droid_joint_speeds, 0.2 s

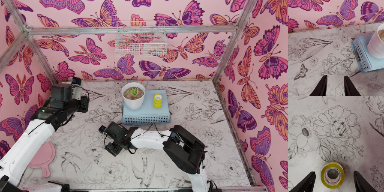R joints 59 114 75 -20 1 1, 245 107 46, 28 44 -86, 85 -53 1, 68. L joints -13 73 67 -31 -2 -1, 379 228 258, 78 -14 -61, -18 -98 0, 30. Camera -125 -51 892, 63 -1 -77, -2 -100 0

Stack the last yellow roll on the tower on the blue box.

[0.01, 0.00, 0.00, 0.01, 0.03, 0.01, 0.26, 0.00, 0.00, 0.00, 0.00, 0.00, 0.00, 0.67]
